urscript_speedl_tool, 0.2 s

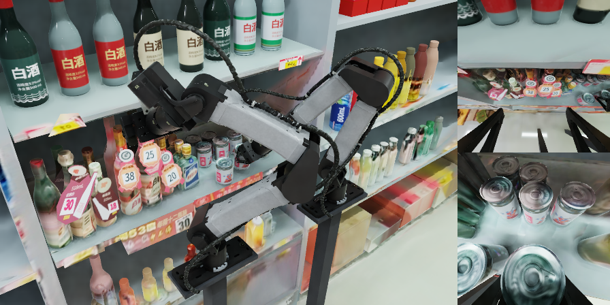R 46 716 1104, -50 72 48, 70 1 72, 51. L -194 452 818, -51 54 67, 80 1 60, 93. Camera 777, 0 54 84, 100 0 0

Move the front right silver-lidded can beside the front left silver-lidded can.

speedl(in_tool([-0.067, 0.002, 0.014, -0.04, -0.17, 0.01]), a=5) # right
rq_move(151) # right
speedl(in_tool([0.000, 0.000, 0.000, 0.00, 0.00, 0.00]), a=5) # left
rq_move(0) # left
